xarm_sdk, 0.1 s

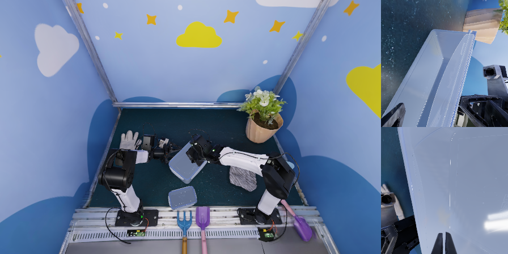R 290 47 99, 39 47 -79, -51 -60 -61, 0. L 316 117 77, 18 -91 -36, 16 -34 93, 90. Camera -136 69 885, 63 -3 -78, -2 -100 3
right.set_servo_cartesian([289.6, 47.3, 99.3, -142.3, 0.1, -40.2])
right.set_gripper_position(0)
left.set_servo_cartesian([316.0, 116.5, 77.0, 111.4, 5.0, 13.3])
left.set_gripper_position(843)

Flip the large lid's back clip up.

right.set_servo_cartesian([277.8, 33.2, 75.4, -146.9, 0.1, -40.2])
left.set_servo_cartesian([316.9, 104.3, 100.6, 107.3, 0.6, 12.7])
left.set_gripper_position(846)
